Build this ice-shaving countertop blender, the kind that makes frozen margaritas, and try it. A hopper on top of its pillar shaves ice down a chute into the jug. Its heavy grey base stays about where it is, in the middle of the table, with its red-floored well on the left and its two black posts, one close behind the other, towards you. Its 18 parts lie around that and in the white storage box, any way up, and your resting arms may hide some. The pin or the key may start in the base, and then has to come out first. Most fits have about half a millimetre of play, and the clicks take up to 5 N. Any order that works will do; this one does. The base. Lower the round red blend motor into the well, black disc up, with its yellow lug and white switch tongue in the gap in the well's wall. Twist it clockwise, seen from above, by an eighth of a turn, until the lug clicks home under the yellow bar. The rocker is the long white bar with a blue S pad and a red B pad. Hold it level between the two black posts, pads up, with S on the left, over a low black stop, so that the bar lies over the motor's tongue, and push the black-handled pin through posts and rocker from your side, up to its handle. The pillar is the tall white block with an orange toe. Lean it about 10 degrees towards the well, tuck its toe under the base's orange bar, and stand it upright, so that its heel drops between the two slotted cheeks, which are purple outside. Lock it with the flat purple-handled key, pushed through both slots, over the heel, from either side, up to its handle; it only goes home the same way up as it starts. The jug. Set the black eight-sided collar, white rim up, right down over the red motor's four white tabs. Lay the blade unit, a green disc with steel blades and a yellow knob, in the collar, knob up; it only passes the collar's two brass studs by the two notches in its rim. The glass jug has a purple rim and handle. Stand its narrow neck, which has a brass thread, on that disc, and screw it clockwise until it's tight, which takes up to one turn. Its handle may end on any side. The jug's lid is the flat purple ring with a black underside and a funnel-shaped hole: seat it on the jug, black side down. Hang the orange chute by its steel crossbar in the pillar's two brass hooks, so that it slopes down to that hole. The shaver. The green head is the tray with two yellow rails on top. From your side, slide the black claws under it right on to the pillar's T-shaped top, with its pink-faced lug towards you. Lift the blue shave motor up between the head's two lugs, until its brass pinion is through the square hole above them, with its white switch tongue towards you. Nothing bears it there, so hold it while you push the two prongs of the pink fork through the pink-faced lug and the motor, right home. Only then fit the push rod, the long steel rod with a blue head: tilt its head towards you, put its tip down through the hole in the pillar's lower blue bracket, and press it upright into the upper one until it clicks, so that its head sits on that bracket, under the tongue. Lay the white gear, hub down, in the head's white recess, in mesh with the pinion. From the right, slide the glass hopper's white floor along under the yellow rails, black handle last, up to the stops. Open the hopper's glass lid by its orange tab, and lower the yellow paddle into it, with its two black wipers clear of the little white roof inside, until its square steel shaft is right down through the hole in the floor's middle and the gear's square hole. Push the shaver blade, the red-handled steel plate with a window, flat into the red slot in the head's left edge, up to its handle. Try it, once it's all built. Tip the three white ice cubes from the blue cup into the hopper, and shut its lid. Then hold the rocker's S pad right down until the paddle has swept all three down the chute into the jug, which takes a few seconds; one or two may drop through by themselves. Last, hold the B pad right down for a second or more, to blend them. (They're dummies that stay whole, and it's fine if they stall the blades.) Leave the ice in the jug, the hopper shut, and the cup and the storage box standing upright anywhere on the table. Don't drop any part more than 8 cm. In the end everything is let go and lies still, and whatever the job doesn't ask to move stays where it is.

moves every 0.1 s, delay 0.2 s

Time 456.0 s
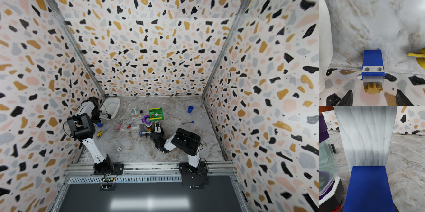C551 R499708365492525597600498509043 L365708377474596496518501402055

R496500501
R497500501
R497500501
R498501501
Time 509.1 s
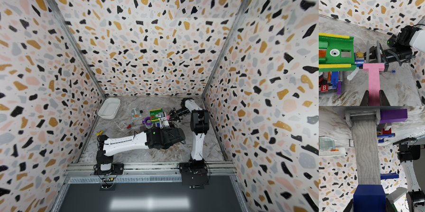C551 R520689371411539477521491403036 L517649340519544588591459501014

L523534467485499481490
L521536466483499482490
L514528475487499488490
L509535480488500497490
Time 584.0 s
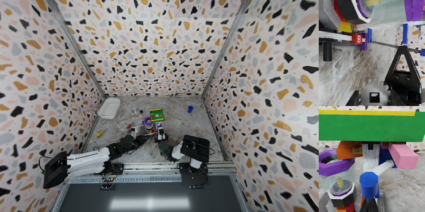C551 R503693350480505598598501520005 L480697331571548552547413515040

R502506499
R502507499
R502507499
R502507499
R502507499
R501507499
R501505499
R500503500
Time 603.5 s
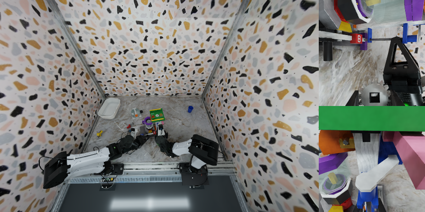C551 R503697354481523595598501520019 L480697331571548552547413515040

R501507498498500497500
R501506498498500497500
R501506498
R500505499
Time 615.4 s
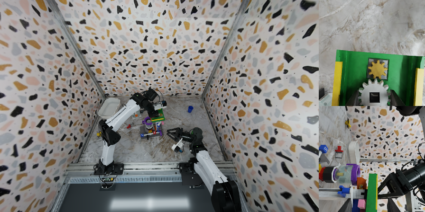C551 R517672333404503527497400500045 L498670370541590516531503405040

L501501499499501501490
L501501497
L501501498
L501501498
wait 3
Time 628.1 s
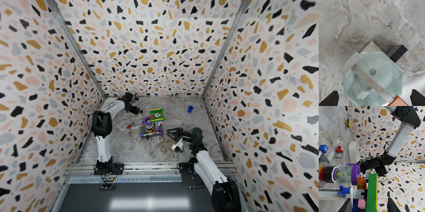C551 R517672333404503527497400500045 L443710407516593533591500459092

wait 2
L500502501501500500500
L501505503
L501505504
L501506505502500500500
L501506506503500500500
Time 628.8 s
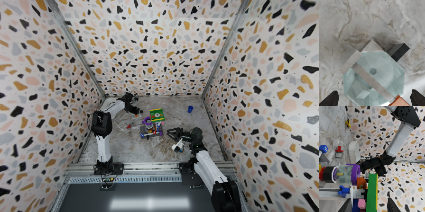C551 R517672333404503527497400500045 L442711406515593533591500459092

L501504505503500500500
L501502505
L501501504
L502500503
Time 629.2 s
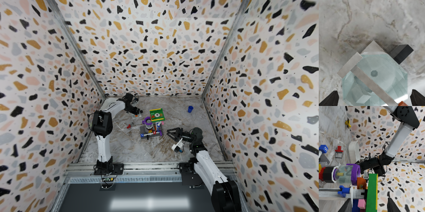C551 R517672333404503527497400500045 L442713407515593533591500459092

L502500503
L501500503
L502500503
L502500502
L502500502
L502499503
L502499503
L502500502
L502500502
L502499502
L501500502
L502500502
L502500502
L502500502
L502500502
L502500502
L501499502
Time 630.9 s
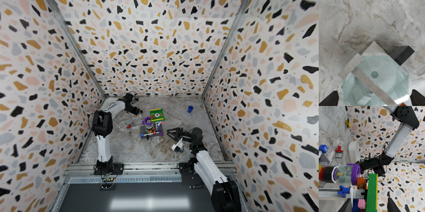C551 R517672333404503527497400500045 L442713407515593534591500459092

L501499501
hold
L502503502
L502506503
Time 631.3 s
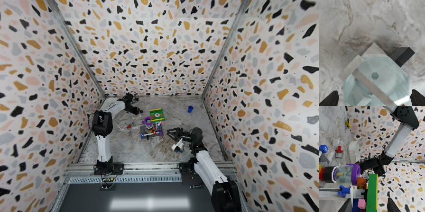C551 R517672333404503527497400500045 L442713408515593534591501459092

L503510504
L503512505
L502508504
L502506504
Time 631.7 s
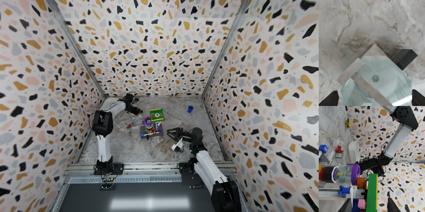C551 R517672333404503527497400500045 L442715409515593534591501459092

L502505504
L502505504
L502507505
L502508505
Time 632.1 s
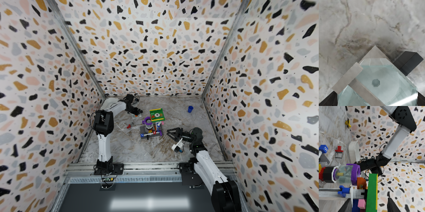C551 R517672333404503527497400500045 L443717409515593534591500460092

L502506504
L502503503
L502500502
L501500502
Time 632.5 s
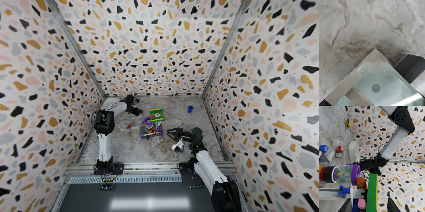C551 R517672333404503527497400500045 L443720410515593534591500460092

L502500502
L502500501
L502500502
L501500501
L502500501
L502500501
L502500501
L501500501
L502500501
L501500501
L501500501
L502500501
hold
L501500501
hold
hold
L502500501
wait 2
L501500501
L502500501
hold
L501500501501500500460
L501500500501500500460
L501500500500500500460
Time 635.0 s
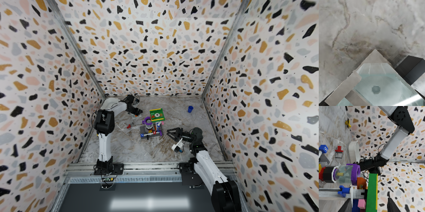C551 R517672333404503527497400500045 L443720411515593535592500460089

L501499500500500499460
L501499500500500499460
hold
hold
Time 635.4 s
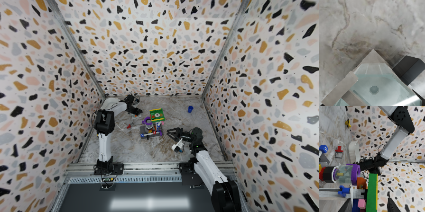C551 R517672333404503527497400500045 L443720411515593535592500460086

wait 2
R493500502 L500490501
R486500504 L500481501
R477500507 L500468500
R473498511 L501456501
R476494514503504501500 L505446498503495499490
R481488515505505502500 L509440492504490498490
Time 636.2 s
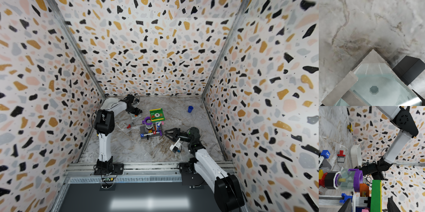C551 R512674333403505523495400503045 L443718410515594532592499460086

R488483514506505503500 L509445488504489498490
R493482511506505504500 L512437485505487497490
R497484508505504503500 L512431485507484496490
R498485505504502503500 L511431484508482496490
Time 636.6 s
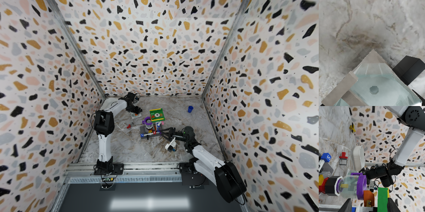C551 R506677335403507524494400505045 L445711407512594530594499467086

R498487504504501503500 L511431481508482495490
R498487503504501503500 L510432478508482494490
R498487503503501502500 L509434475508481494490
R498488503503501502500 L505446481507485495490
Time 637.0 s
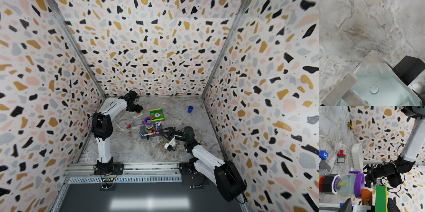C551 R506676336404506526495400503045 L449699401509594534598497482086

R498489502502501502500 L505448478507486495490
R498489502502501502500 L505450474506486495490
R498489502502501502500 L507447469507485495490
R499489502503500502500 L505453474507489496490
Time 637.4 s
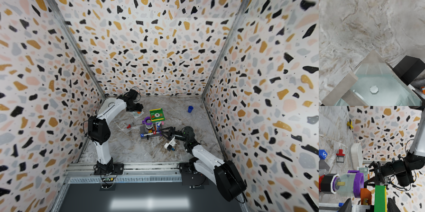C551 R506675336404506527495400503045 L452689394508593537600493496086

R498489502503500502500 L504456471506490495490
R498489502503500502500 L502460468505490496490
R499489502503501502500 L504460461504489495490
R499489502503500502500 L503464469505492496490
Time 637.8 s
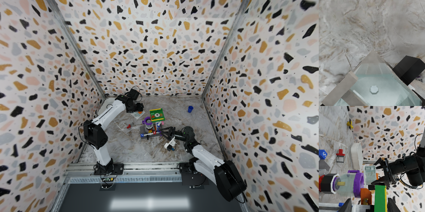C551 R506675336404506527495400503045 L455680387508591540599489506086

R498489502503500502500 L502466467505494496490
R498489502503500502500 L501469464504495496490
R499489502503501502500 L504470457503496496490
R499489502503500502500 L503471466503498496490
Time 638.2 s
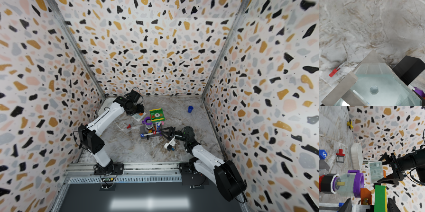C551 R506675336404506527495400503045 L458674377508591541598485512086

R499489501503500502500 L502473466503499496490
R499489501503500502500 L500477463503500497490
R498489502503500502500 L502478455502501497490
R499489502503501502500 L502478463502502497490
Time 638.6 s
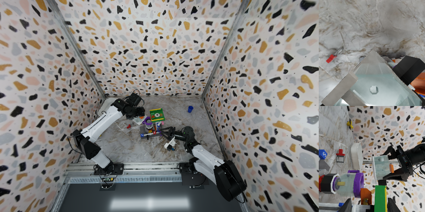C551 R506675336404506527495400503046 L461670366511591540598483513086

R499489502503501502500 L500479464503503497490
R499489502503500502500 L499483462502504497490
R498489501503500502500 L501485454501507498490
R498489501503500502500 L500484464501506498490
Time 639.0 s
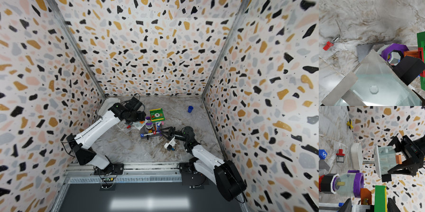C551 R506675336404506527495400503046 L464667355514591539598481509086

R499489502503501502500 L503487466502511499490
R499489502503500502500 L507493465501516501490
R499489501503500502500 L512497466502522503490
R499489501503500502500 L515497471503525504490
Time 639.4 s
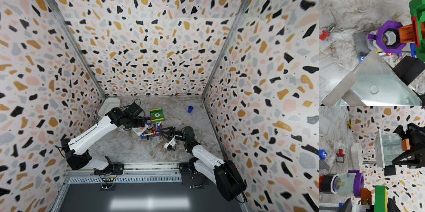C551 R506675336404506527495400503046 L466666344517592536598481501086

R498489502503500502500 L516498482504526505490
R499489502503501502500 L518500489505527505490
R499489502503501502500 L520502494505526505490
R499489502503500502500 L521504498505524505490
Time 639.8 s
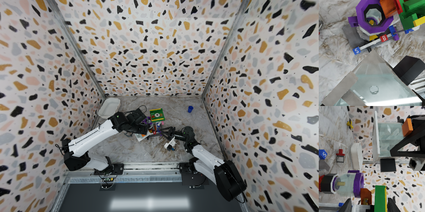C551 R506675336404506527495400503046 L472669336519593531597487478086

R499489501503500502500 L519502499505521504490
R498489501503500502500 L513497499504515501490
R498489502503501502500 L511494501504511500490
R499489502503501502500 L509492503504508499490
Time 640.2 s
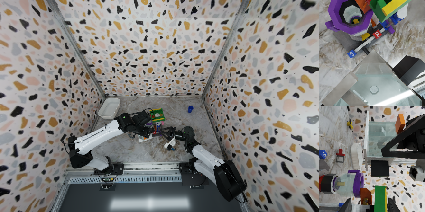C551 R506675336404506527495400503046 L477673335519594529591494459086

R499489501503500502500 L511493504504507499490
R499489501503500502500 L511491505504506498490
R498489501503500502500 L512489506504505498490
R499489502503500502500 L512488507505505497490
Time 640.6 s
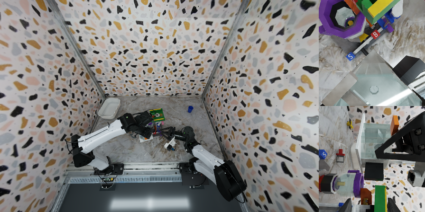C551 R506675336404506527495400503046 L479675336518594528589497454086

R499489502503500502500 L510487505504504497490
R498489501503500502500 L507486503504504497490
R498489502503500502500 L505485502504503497490
R499489502503501502500 L504485501504503497490
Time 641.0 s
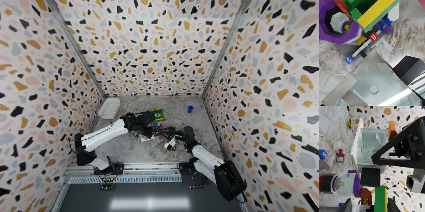C551 R506675336404506527495400503046 L481676337518595527588498452086

R499489502503501502500 L504486501504503497490
R499489502503500502500 L504486501504503497490
R498489501503500502500 L504486501504503497490
R498489501503500502500 L504486501504503497490
R499489502503501502500 L504486501504503497490
R499489501503500502500 L503487502503502497490
R498489501503500502500 L501490502503501498490
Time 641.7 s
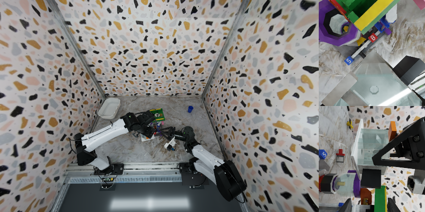C551 R506675336404506527495400503046 L481675337518594528587498450086

R498489501 L499493501
R499489501503500502500 L498495500
R499489501503500502500 L498495500
R498489501502500502500 L498495500
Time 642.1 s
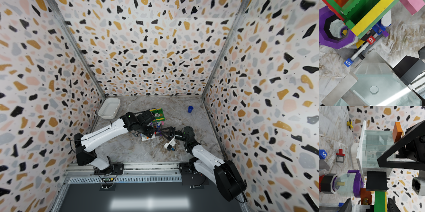C551 R506675336404505527495400503046 L482673337520594529586497449086

R499489502503500502500 L498495501
R499489502503500502500 L498495501
R499489502503500502500 L498495500
R498489502503501502500 L498495500
R498489502503501502500 L498495500
R499490502 L498495500
R499490501 L498495500
R499490501 L499495500
R499490501 L499496500
R499490501 L499497500
R499491501 L499497500
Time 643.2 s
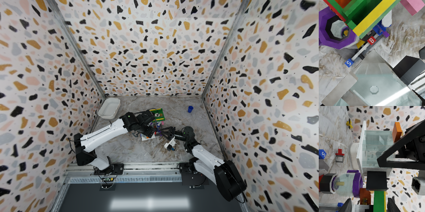C551 R506675336404505527495400502046 L482673337520593530586498449086

R499491501 L500498500
R498491501 L500498500
R498491501 L500498500
R499491501 L500498500
R499491501 L500498500
R499491501 L500498500
R499491501 L500498500
R499491501
R499491502
R499492501
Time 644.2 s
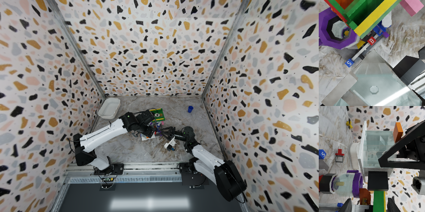C551 R506675336404505527495400502046 L482672337520593530586498449086

R499494501
R499496500
R499496500
R499496500
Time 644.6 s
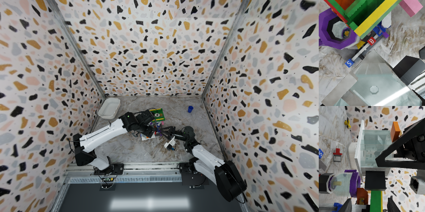C551 R506673337404504527496400501046 L482672337521593530586497449086

R500497501
R500497501
R499497501
R499497501
R500497501
R500497501
R499497500
R499497501
R499497501
R500497501
R500498501
R500498501
R500498500
R500498500
R500498500
R500498501
R500498501
R493497502500499501500
R487495503500499503500
R483495504
R484496506
R489495507501502502500
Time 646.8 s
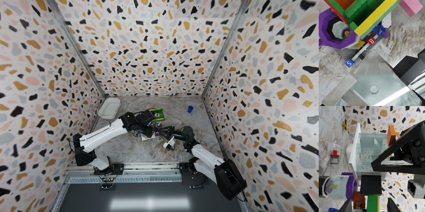C551 R503673336403502525498400501046 L482672337521593530586497449086

R491492507502502502500
R492494506502502502500
R491497505
R493498505
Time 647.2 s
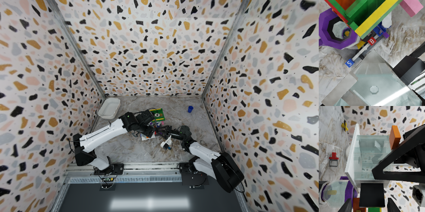C551 R499673338403502525498400501046 L482672337521593530586498449086

R493498505
R492497505
R493498504
R495498504
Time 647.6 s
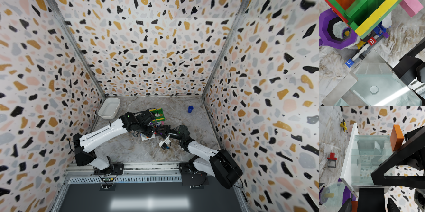C551 R497673338403502526499400501046 L482672337521593530586498449086

R498498503
R499498502
R499499502
R499499502
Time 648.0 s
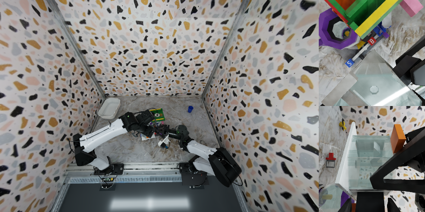C551 R495672339404501526499400501046 L482672337521593530586498449086

R499499502
R499499501
R499499502
hold
R499500501500500500460
R499500501500500500460
R499500501500500500469
R499500501500500500468
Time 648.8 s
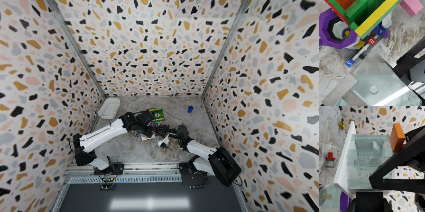C551 R495672339404501526499400501032 L482672337521593530586498449086

R499500501500500500468
hold
hold
hold
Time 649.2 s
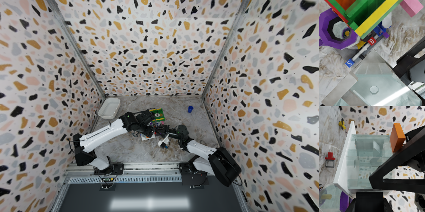C551 R495672339404501526499400500032 L482672337520593531586498449086

hold
L500500499499500500514
L500500499499500500509
L500500499499500500508
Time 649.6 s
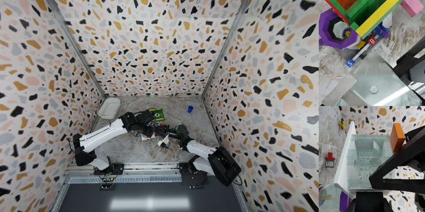C551 R495672339404501526499400500032 L482672338520593531586498449086

R500496499 L499502499
R500494499 L499503499
R501494499 L499503499
R501494499 L499503499
